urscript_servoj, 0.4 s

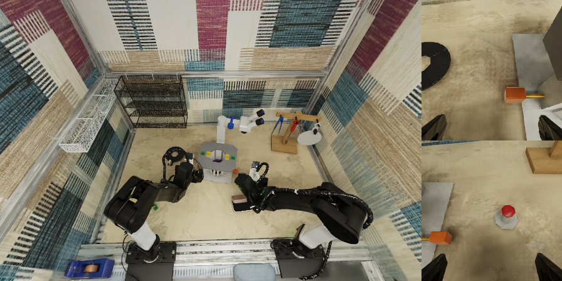R joints 48 88 33 3 47 42, 306 -152 80, 82 -18 -54, -22 -98 1, 91. L joints -28 96 32 29 -14 -9, 373 152 60, 81 -16 -56, -20 -98 -1, 93. Camera -112 56 884, 63 -1 -77, -3 -100 -1
servoj([0.8308, 1.5291, 0.5829, 0.0578, 0.8229, 0.7409]) # right
rq_move(5) # right
servoj([-0.4868, 1.6694, 0.5506, 0.5122, -0.2383, -0.1549]) # left
rq_move(0) # left

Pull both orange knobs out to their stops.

servoj([0.8751, 1.6580, 0.6858, 0.0301, 0.8240, 0.8038]) # right
rq_move(3) # right
